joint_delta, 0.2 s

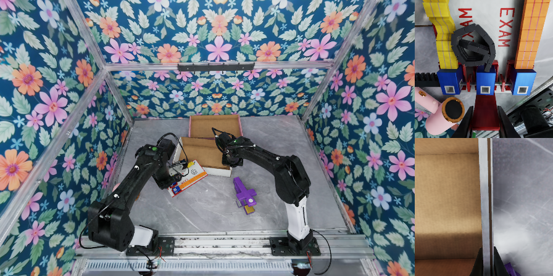R joints 36 118 96 -55 11 45, 374 -63 64, 25 -4 -97, -15 -99 1, 10. L joints -16 81 70 -79 -1 39, 225 250 143, -2 4 -100, -81 -58 -1, 27. Camera -107 50 910, 61 1 -79, 0 -100 -2

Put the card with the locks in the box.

R516501507495510546490 L499485513498519499473
